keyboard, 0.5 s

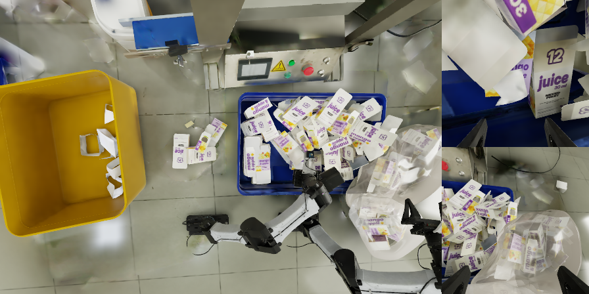R 681 648 -255, 17 64 75, 98 -20 -6, 95. L 423 954 -224, 22 98 5, 98 -21 -5, 63. Camera 1063, 6 99 -11, 100 -6 0

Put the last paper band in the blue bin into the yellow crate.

L> d1 f10 s2
